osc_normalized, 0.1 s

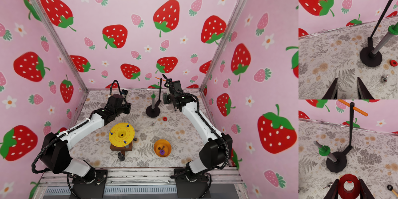R 413 -180 277, 72 14 -68, 19 -98 -1, 34. L 395 89 224, 76 -29 -58, -34 -94 2, 31. Camera -126 -56 898, 64 0 -77, -1 -100 -1

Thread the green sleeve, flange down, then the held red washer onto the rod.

[0.053, 0.067, 0.033, -0.003, -0.001, 0.004, 0.41, -0.037, 0.083, -0.016, -0.002, 0.015, 0.022, 0.33]
